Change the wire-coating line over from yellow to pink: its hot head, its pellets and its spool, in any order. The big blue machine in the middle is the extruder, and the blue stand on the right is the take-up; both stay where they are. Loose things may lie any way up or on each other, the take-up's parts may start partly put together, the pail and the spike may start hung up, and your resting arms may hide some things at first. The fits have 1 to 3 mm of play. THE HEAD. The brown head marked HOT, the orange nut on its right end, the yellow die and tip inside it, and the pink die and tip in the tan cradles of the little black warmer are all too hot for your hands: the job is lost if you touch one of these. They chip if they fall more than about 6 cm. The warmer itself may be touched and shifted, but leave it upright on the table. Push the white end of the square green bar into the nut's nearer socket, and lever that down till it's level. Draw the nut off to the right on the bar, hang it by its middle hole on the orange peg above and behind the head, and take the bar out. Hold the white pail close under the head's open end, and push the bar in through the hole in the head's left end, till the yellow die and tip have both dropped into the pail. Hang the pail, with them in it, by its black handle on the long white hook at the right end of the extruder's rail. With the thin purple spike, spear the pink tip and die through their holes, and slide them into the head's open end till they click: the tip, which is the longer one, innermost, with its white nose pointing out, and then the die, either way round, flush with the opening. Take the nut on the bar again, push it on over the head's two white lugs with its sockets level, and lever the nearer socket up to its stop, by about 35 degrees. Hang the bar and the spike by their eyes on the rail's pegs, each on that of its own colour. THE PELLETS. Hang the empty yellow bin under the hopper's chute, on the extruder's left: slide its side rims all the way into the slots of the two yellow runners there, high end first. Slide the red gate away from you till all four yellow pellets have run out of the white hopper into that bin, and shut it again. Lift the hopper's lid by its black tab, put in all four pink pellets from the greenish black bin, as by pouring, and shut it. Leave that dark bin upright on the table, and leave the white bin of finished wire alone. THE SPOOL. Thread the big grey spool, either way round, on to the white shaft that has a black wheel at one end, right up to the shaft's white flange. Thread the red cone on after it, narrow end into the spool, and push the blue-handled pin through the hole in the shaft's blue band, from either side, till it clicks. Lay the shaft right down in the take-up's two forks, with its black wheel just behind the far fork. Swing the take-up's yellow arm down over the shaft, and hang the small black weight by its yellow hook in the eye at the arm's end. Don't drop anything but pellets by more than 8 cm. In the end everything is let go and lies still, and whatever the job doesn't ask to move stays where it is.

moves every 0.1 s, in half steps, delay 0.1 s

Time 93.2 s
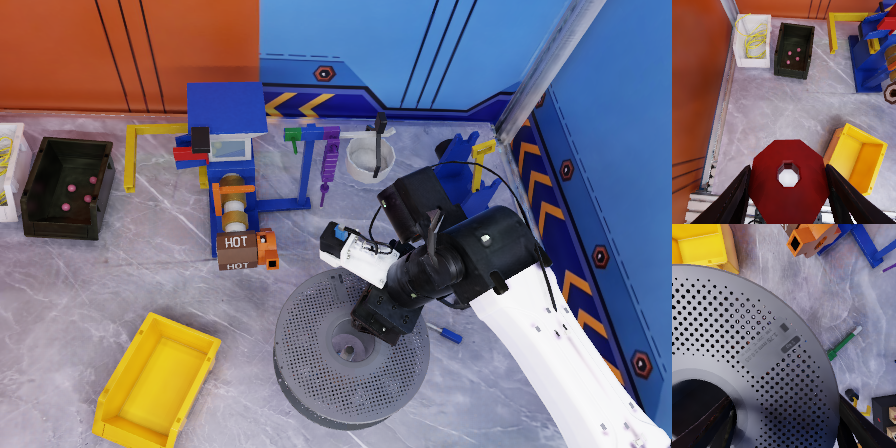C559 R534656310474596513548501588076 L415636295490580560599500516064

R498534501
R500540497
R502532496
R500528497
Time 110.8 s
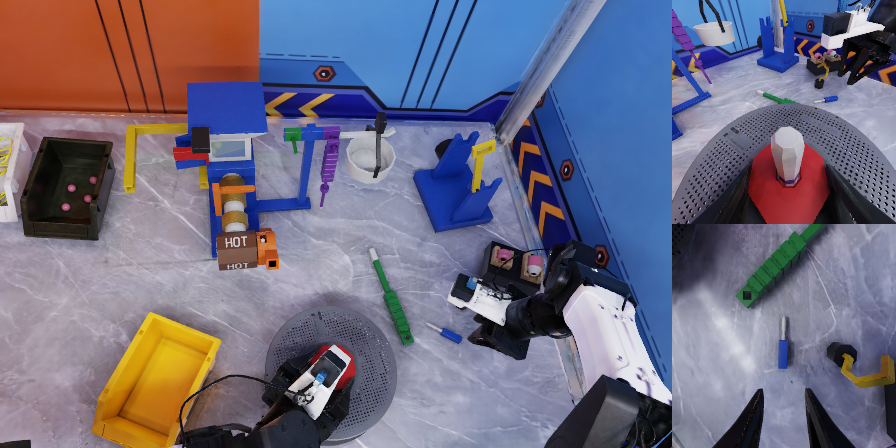C559 R588694315469594515544500590036 L526681296557538573578503438064

L499502498500500500523
L500502497500500500517
hold
hold
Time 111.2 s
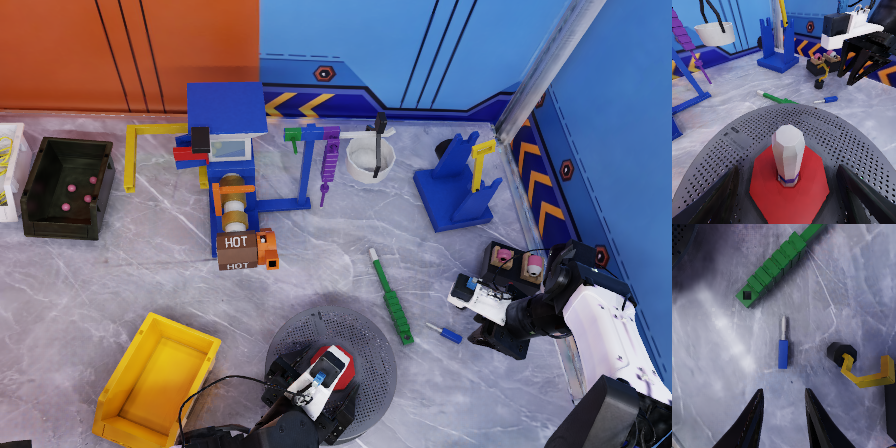C559 R588694315469594515544500590036 L526681296557537573578503437085

hold
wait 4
R494514500500504500500 L481482487
R490530501500506500500 L464462473497498500500
R486540502500508500500 L450444464
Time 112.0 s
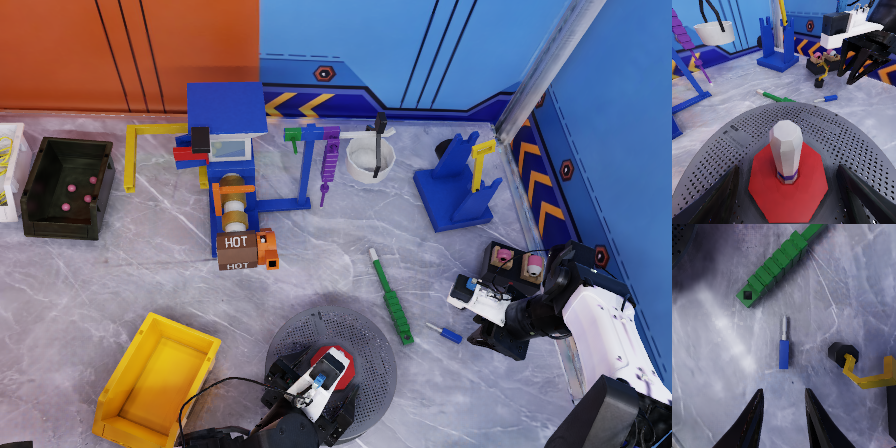C559 R587696314469594514544502590036 L524682294557539573578504437085

R492540509502508499500 L447430464497496497500
R499534517506506498500 L450444469
R503530519506506498500 L452472472495496507500
R502528517503504497500 L458488479494496511500
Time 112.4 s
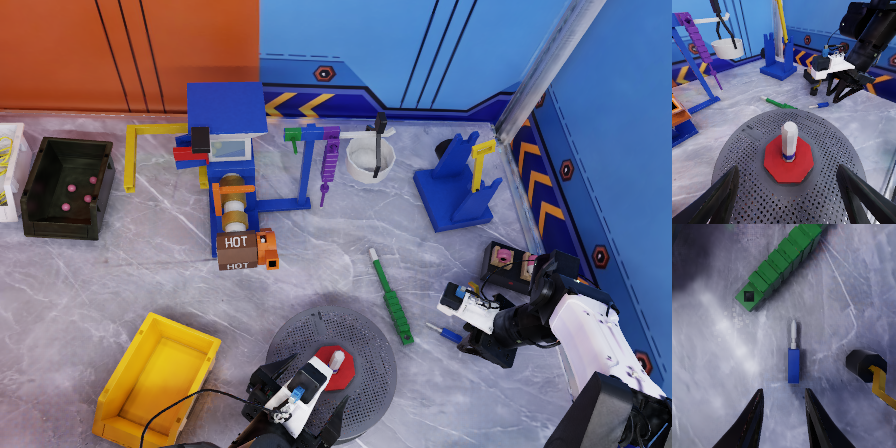C559 R585701313469594515546501589036 L519670288558535573578500437085

R502526514 L462492483495496510500
R500528513 L471494491497496508500
R501528510 L480496496497498505500
R499528508 L486500499
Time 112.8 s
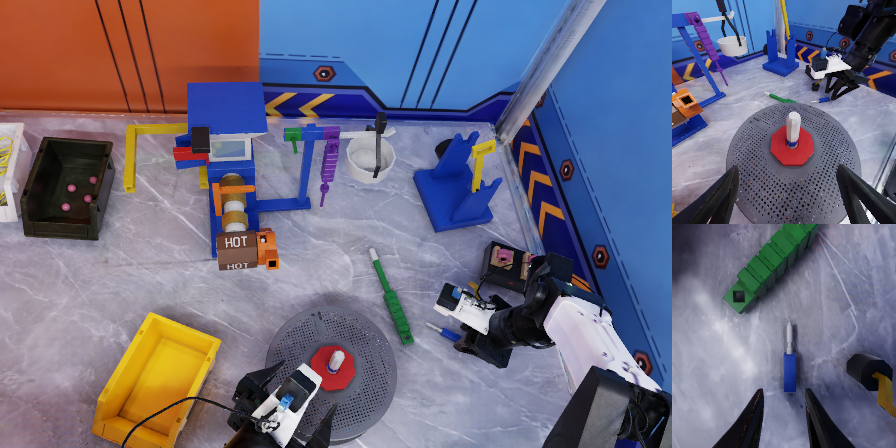C559 R585704314469594516547501588036 L516669286556539573579502438085

R501528510 L489496499
R501528510 L492494499
R501528510 L492492499
R499522508 L493490501
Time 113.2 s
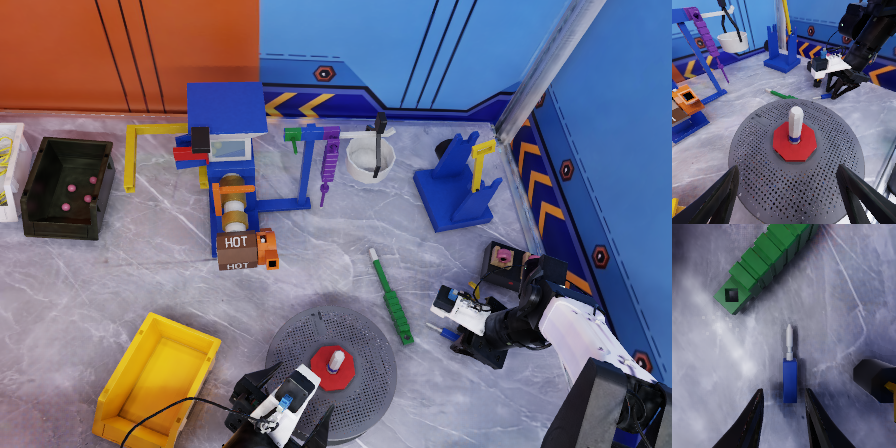C559 R584707315469594516547501588036 L515670286556540573579503438085

R501516507 L496492501
R501510507 L498496501
R502510506
R501510504
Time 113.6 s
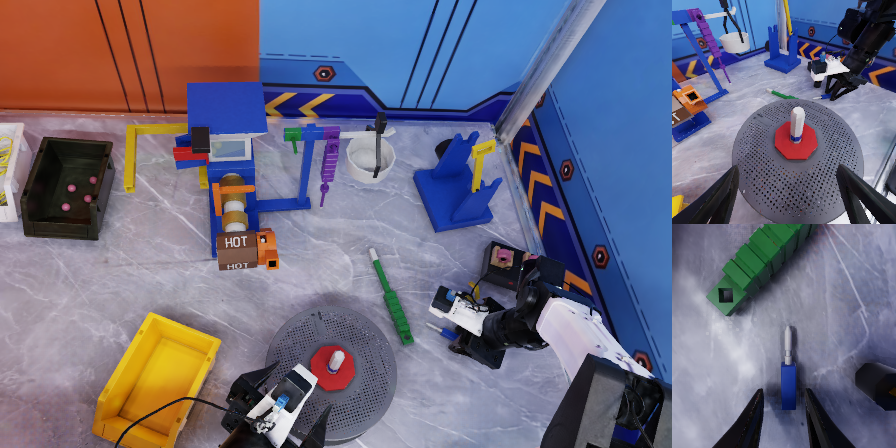C559 R584707315470594516547500588036 L514669286556540573579503438085

R501510504
R503508503
R501506502
L504498499
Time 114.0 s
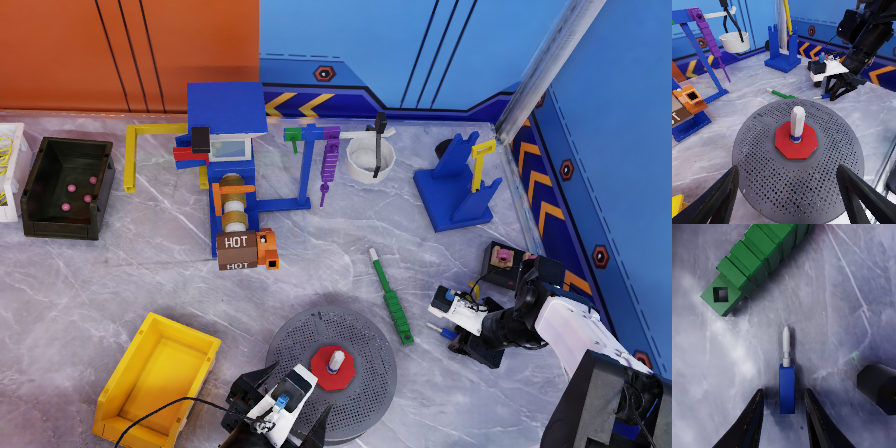C559 R584708316470594516547500588036 L514669286556540573579503438085

hold
hold
hold
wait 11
R502502499500500500464
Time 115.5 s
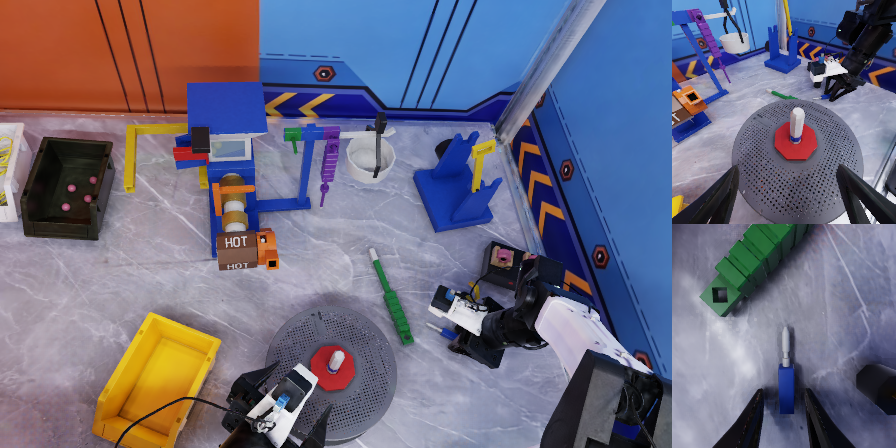C559 R584708316470594516547500588036 L514669286556540573579503438085

R502502499500500500464
R502504499500500500485
R500504497499500498490
R500504497499500498490
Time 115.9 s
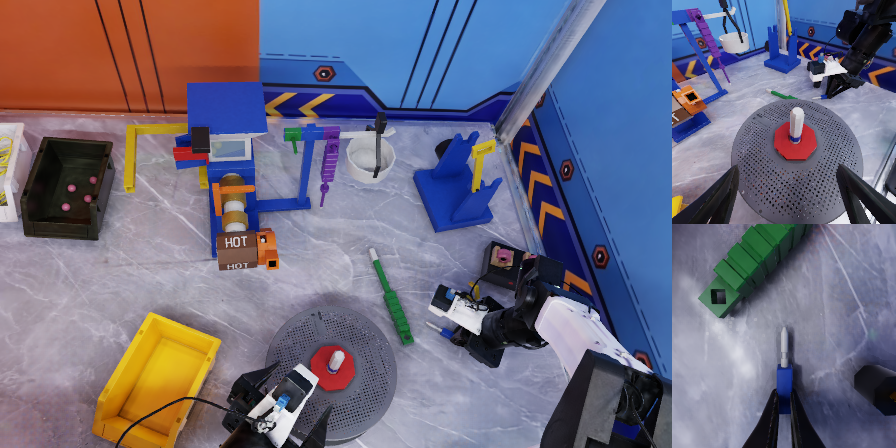C559 R584708316470594516548500588011 L514669286556540573579502438085

R500504494499500498490
R502502496
R502504496
R502504496
R502504496
R500504494
R502504496
R502504496
R502504496
R501456502503500497490 L467466510496494498500
R502408506506498498490 L435432519490490498500
R489378499509482498490 L401414520486488502500
R471358494511468501490 L381416513483486504500
R450370472507454502490 L375450502479488516500
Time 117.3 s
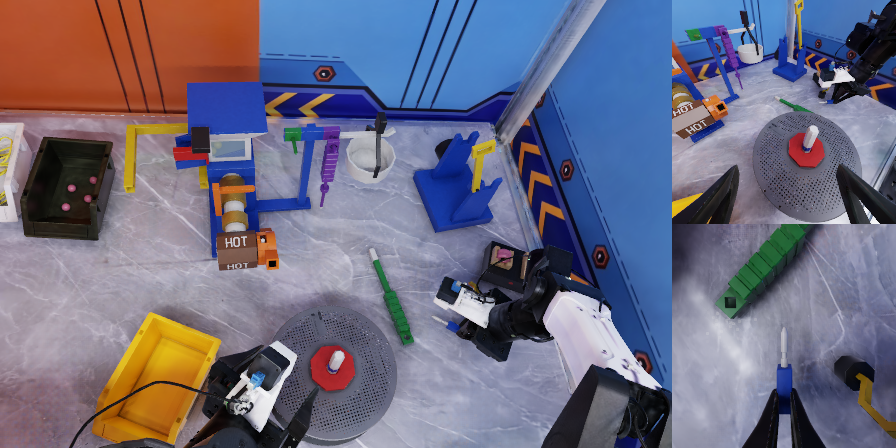C559 R585696318471594519543495590011 L504652290554538575582494443085

R435386453500450506490 L373482497475490527500
R430394447498448507490 L371490498473492534500
R427394447499448508490 L370486493475492532500
R429408448501452507490 L382484491477494528500
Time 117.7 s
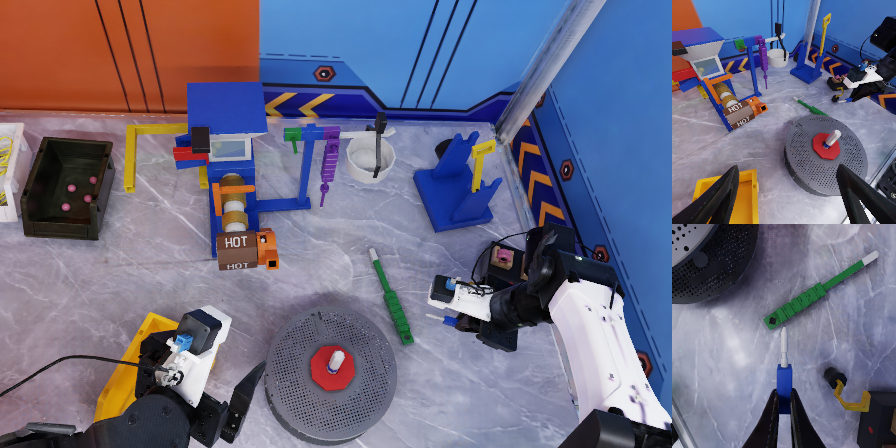C559 R576683313469594510519496598011 L487642293547547575587493451085

R430420450501456507490 L392492485478496527500
R435434453501464507490 L408500485478500527500
R434444454501468504490 L412500487478500527500
R432450455503470503490 L412496487478500524500
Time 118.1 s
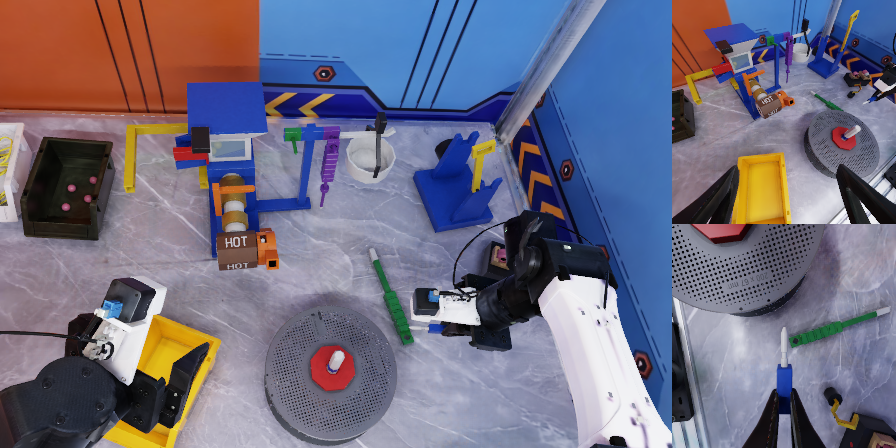C559 R566676308467595502498498600011 L472636294539555574590494457085

R438454459501474502490 L419496486480500523500
R447476466503480500490 L419498483479502521500
R451498474503486500490 L417498484474502522500
R460508479503490500490 L427500483477502520500
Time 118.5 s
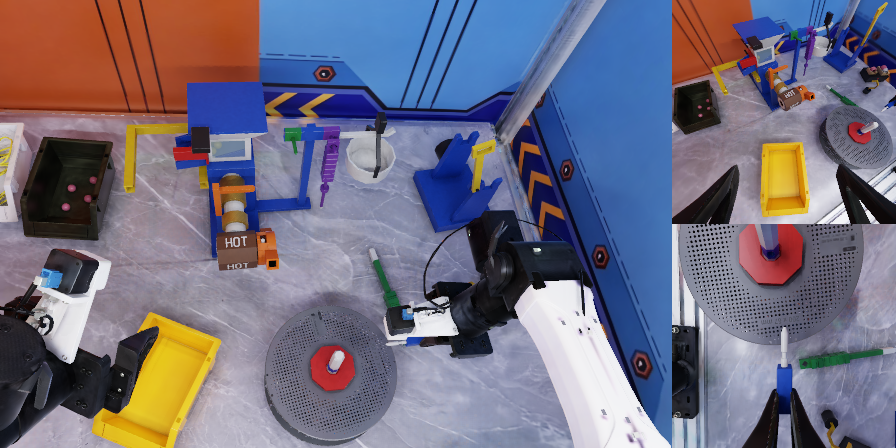C559 R556674303468595496483499599011 L458629295531561573593496464085

R468512485 L440502480479506518500
R476506494503502503490 L452510478478508517500
R479502497504504505490 L455508478479508516500
R482500497504504505490 L463504479484508512500
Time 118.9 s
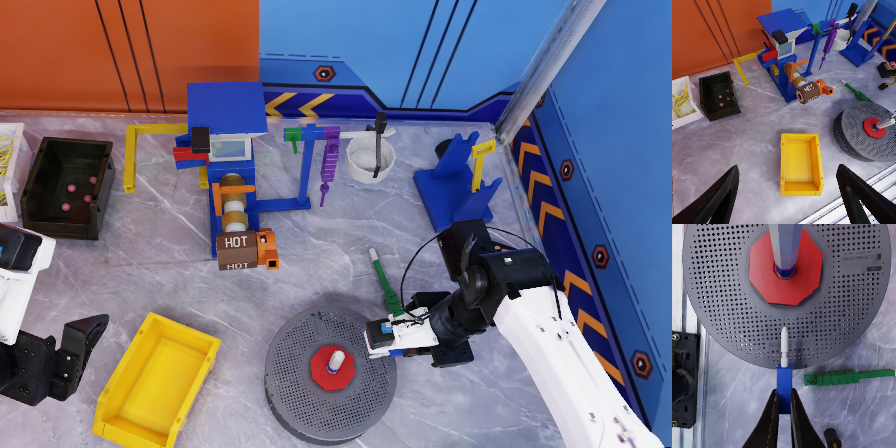C559 R552679301469595493480501598011 L447625296525567570595498468085

R482498497504502505490 L473508478484510509500
R485494497504502505490 L482510479485510507500
R483492496502502506490 L491514481487510506500
R482490494 L500518482490510506500
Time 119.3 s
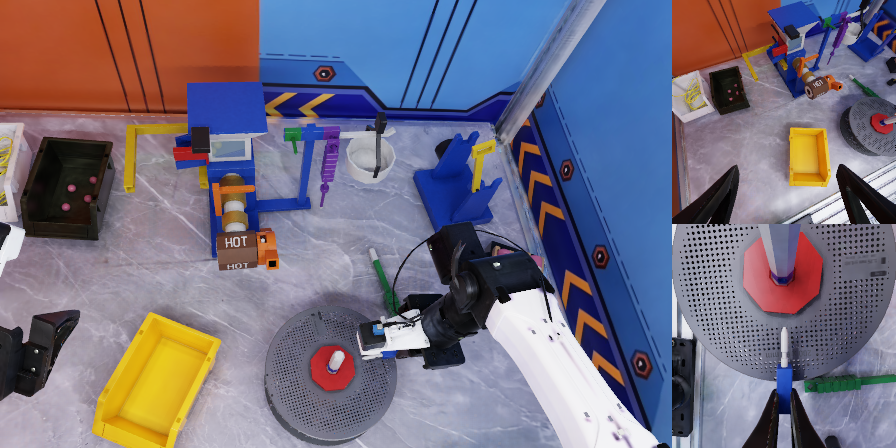C559 R550680301469595494481500598011 L443624295523570568595499468085

R478490493 L501518483491508505500
R477490491 L501516486493506504500
R477492491 L500514487494504502500
R481490493500502506490 L501514489494504502500
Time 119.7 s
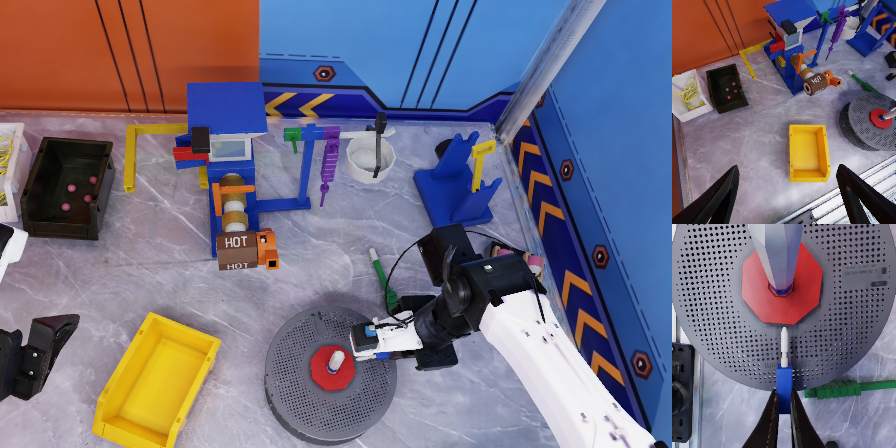C559 R547681300469595493481501598011 L444625294524571566594500466085

R485488495 L499512490494504502500
R489486496 L501510492
R492486497 L499508493
R492486497 L497504497
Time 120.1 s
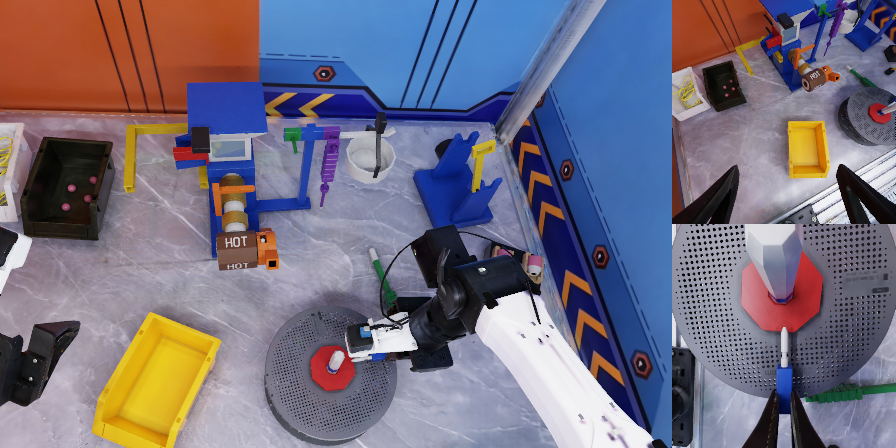C559 R547681300469595493482501598011 L444626293525572564593500464085

R492486497
R492486497
R492488497
R493488498
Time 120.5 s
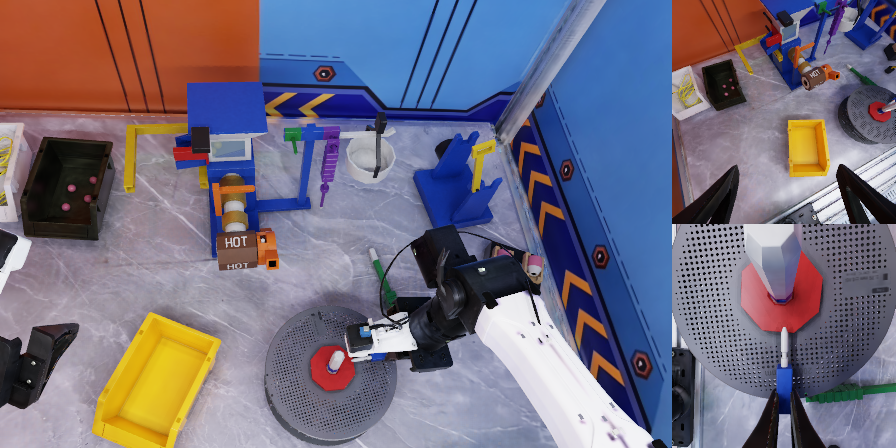C559 R546681300469595493482501598011 L443626293525573564593500464085

R495488497
R496488498
R497490500
R498492501
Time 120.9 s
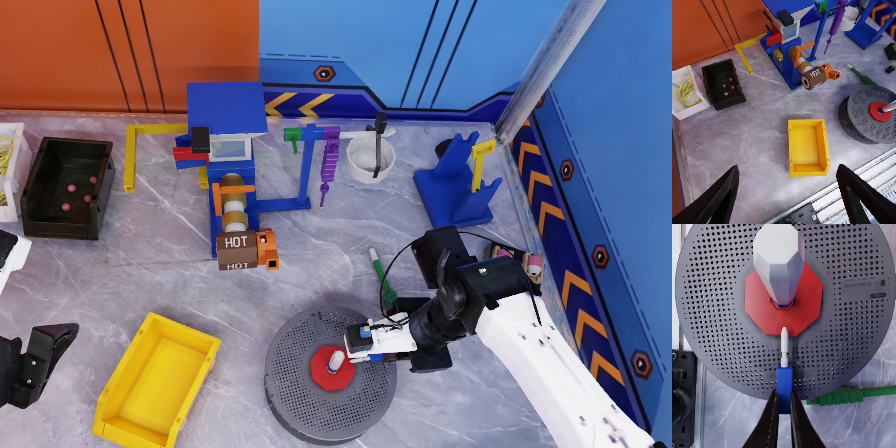C559 R546680300467594493482501598011 L443626293525573564593500464085

R500496503
R501498502
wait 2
R496500498499500498490
R489502496497502497490
R485504495496504495490
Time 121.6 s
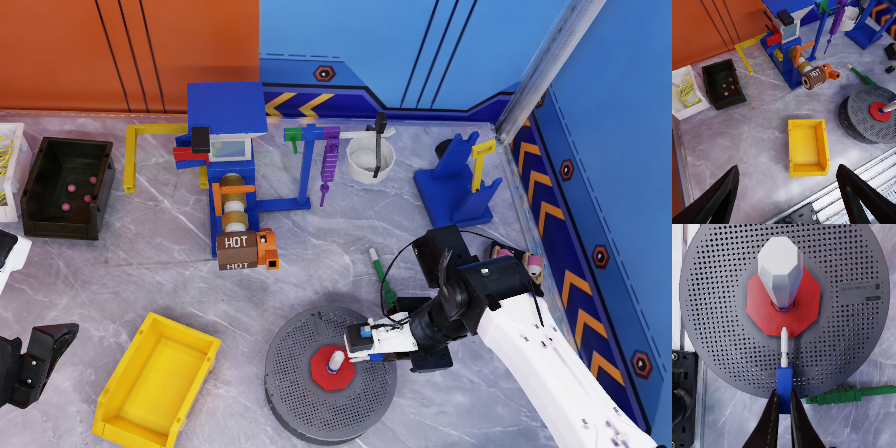C559 R545679299467594493481500598011 L443626293525573564593500464085

R485506495496504495490
R486506499497506497490
R491506502
R495506507
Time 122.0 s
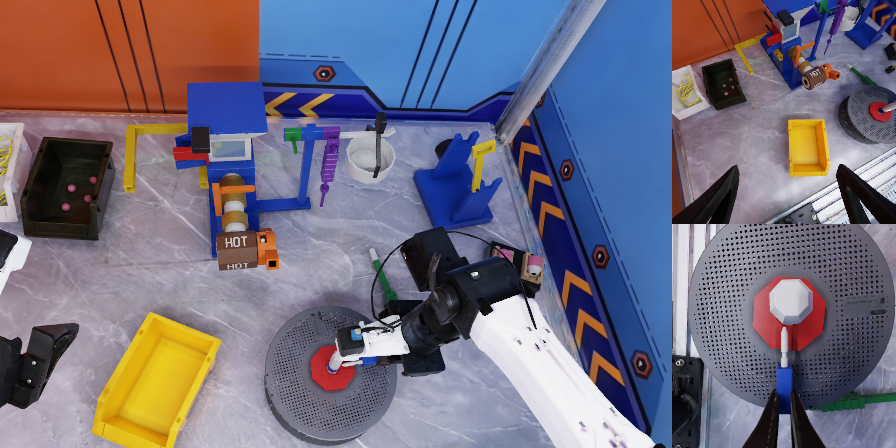C559 R542679298467594491482503598011 L443626293525573564593500464085

R499506508
R499506508
R499506508
R499506508
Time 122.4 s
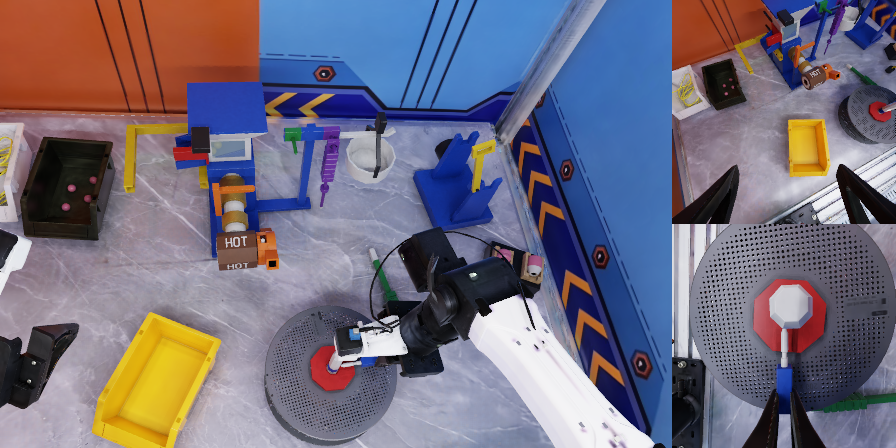C559 R542679298467594491483503599011 L443626293525573564593500464085

R499506508
R499506508
R501506507
R501506504
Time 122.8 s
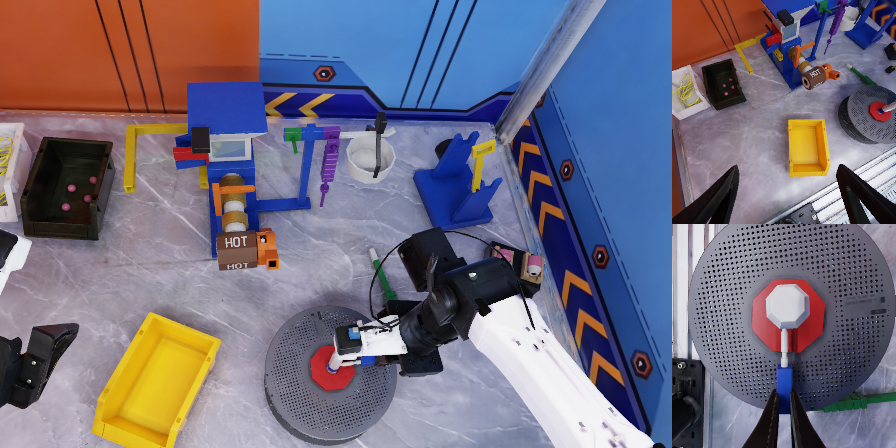C559 R542680299467594493484502599011 L443626293525573564593500464085

R501504502
hold
R502502496
R502502496
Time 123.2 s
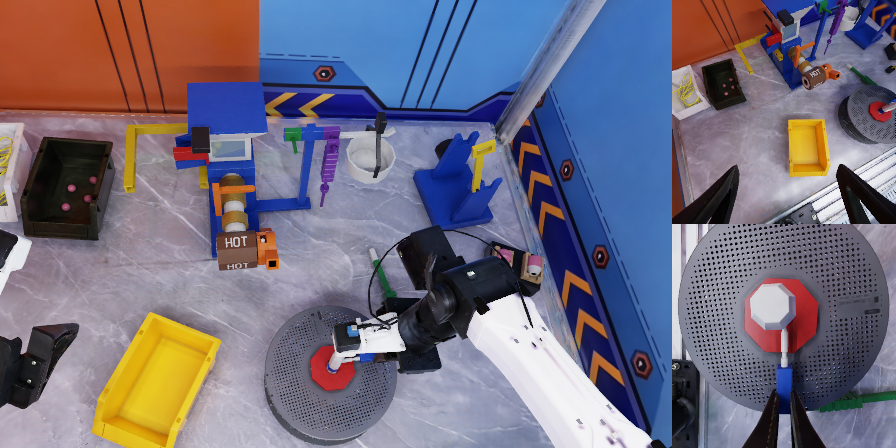C559 R542680299468594493484502599011 L443626293525573564593500464085

R502502496
R502502496
R502502496
R502502496
R502502496
R502502496
R502502496
R502502496
R502502496
R502502496
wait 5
R509500495497500497490
R515500493495500497490
R519500491495500497490
R516500494
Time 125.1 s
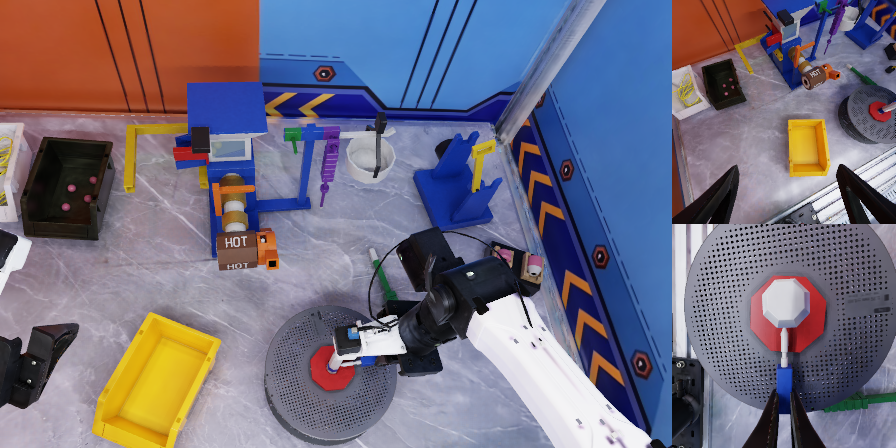C559 R543680297469594490483505598011 L443626293525573564593500464085

R511500498
R507500499
R501500504
R495500507503500500490
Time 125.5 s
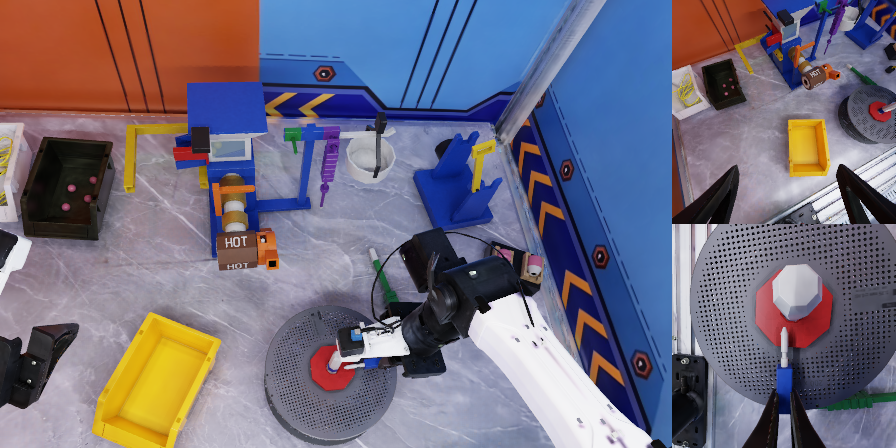C559 R543680297469594489483506598011 L443626293525573564593500464085

R489500509
R488498513505500503490
R489498512505500503490
R493496514505502503490
R494496511
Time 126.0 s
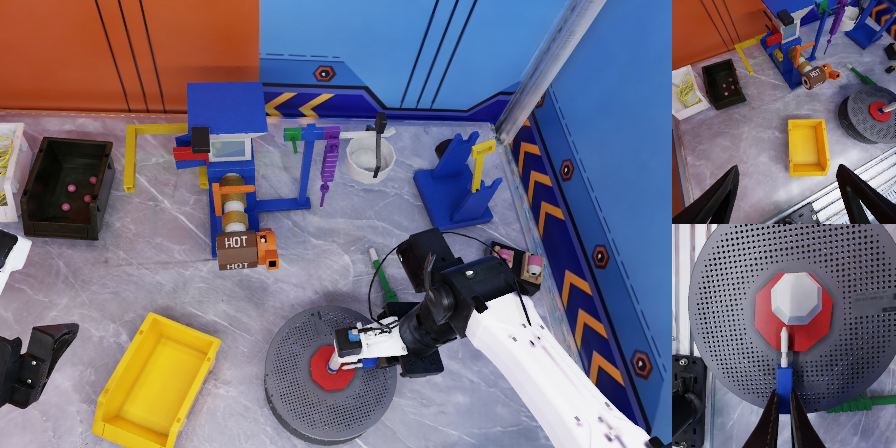C559 R543681297469594490482505598011 L443626293525573564593500464085

R495496510
R495496510
R495496510
R495496510
R495496507
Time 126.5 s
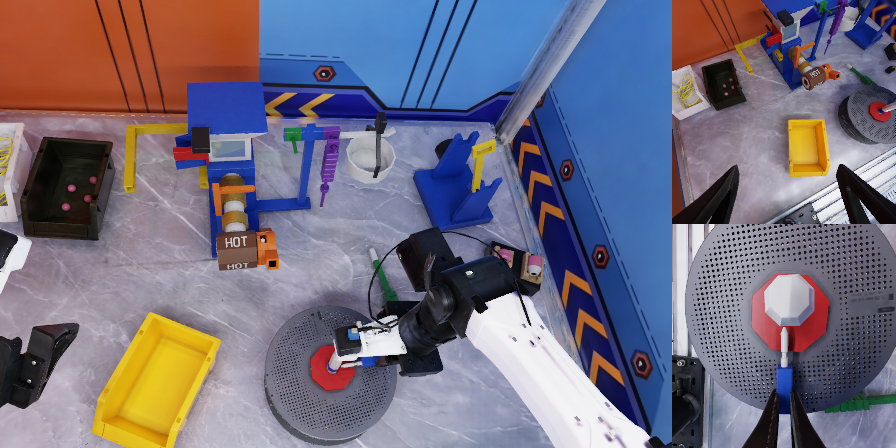C559 R542681298468594491483504598011 L443626293525573564593500464085

R497496505
R498498504
R497496503
hold
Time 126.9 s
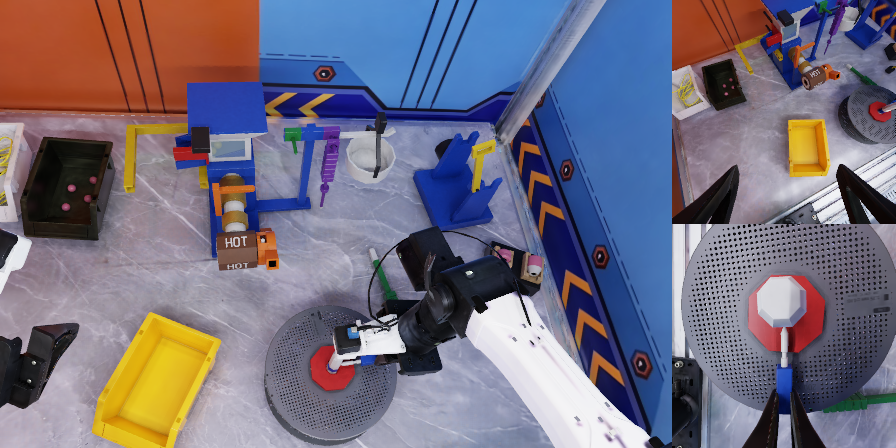C559 R542680299468594491483503599011 L443626293525573564593500464085

hold
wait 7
R497500497
R495500497
R492500497
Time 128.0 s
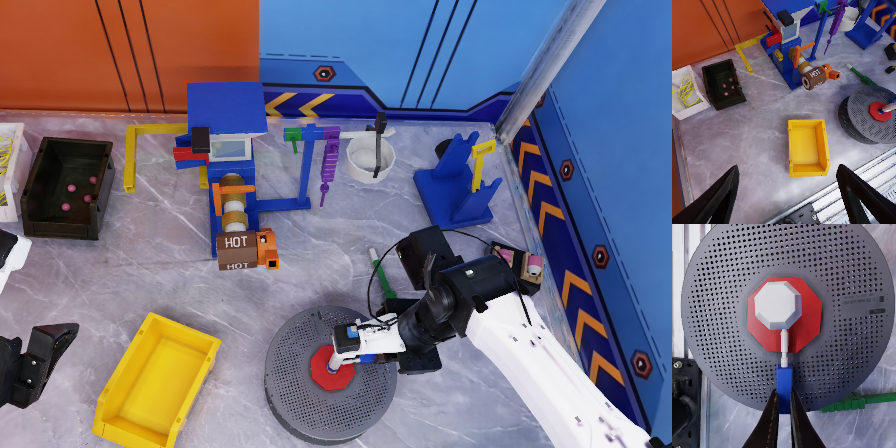C559 R542680299468594492483503599011 L443626293525573564593500464085

R490500498
R489500499
R489500499
R487502500
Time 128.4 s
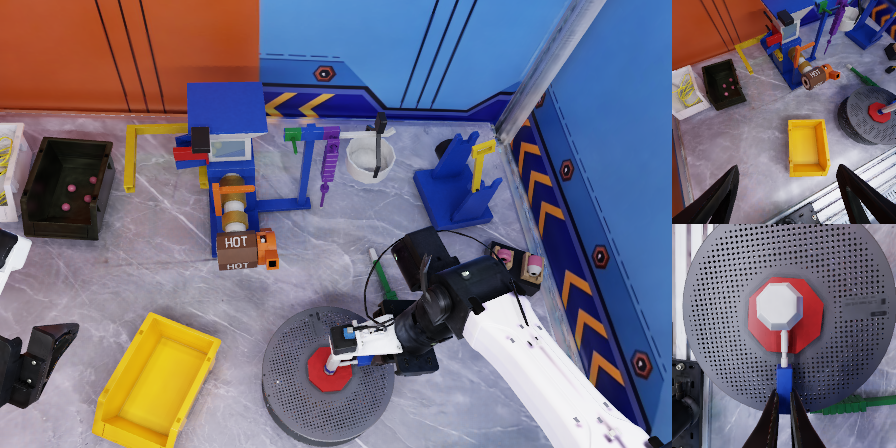C559 R541680298468594491483504598011 L443626293525573564593500464085

R487502500
R491502502
R494502502
R495500504
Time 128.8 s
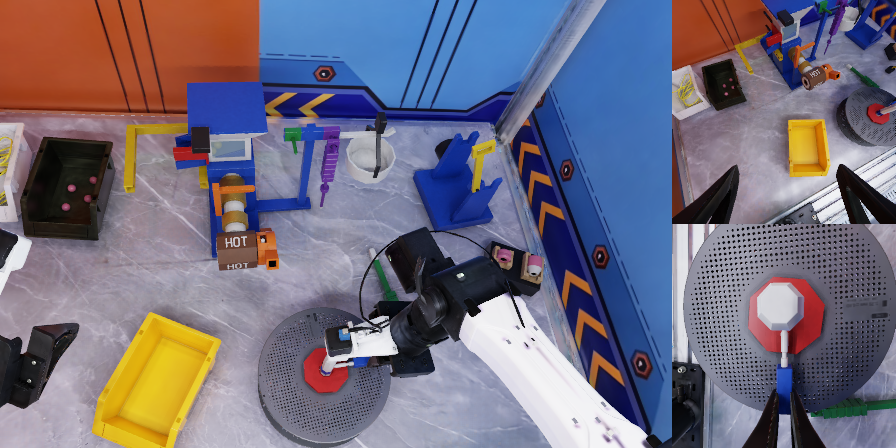C559 R539680298468594491483504598011 L443626293525573564593500464085

R497502505
R497500505
R498500504
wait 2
R507500502501502502490
R513500502
R518500503500504500490
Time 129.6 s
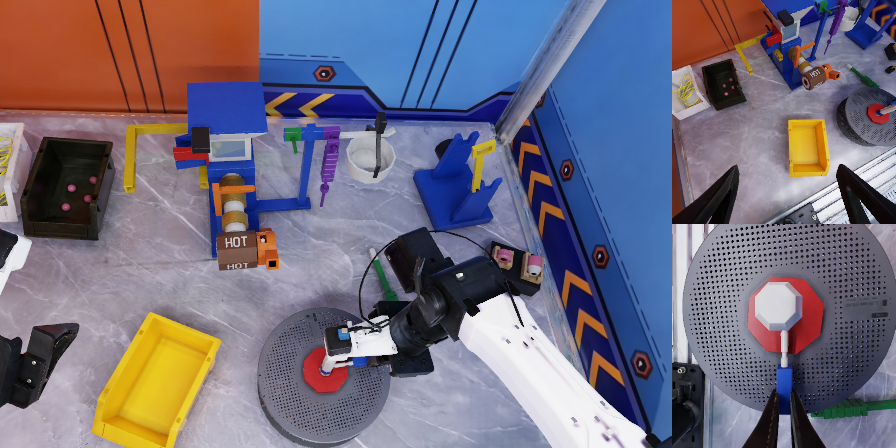C559 R539680298468594491483504599011 L443626293525573564593500464085

R518500500
R520502496
R523502493499502498490
R526502491
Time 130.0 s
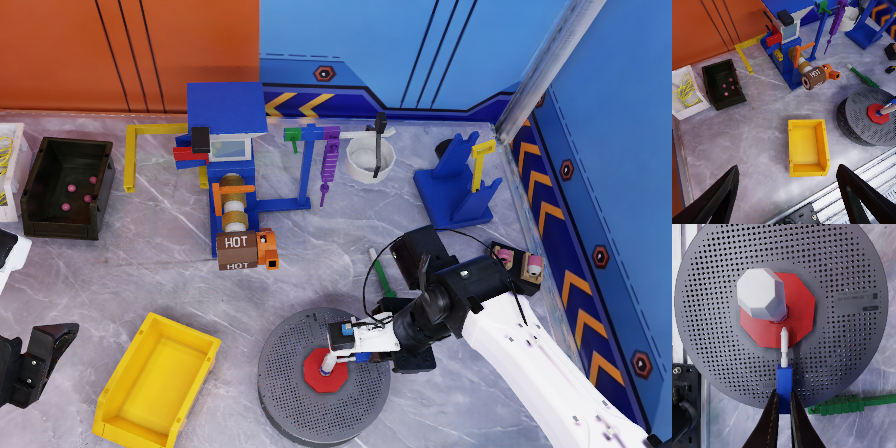C559 R541680300467594493486503599011 L443626293525573564593500464085

R524502488
R519502486
R517502483
R516504481
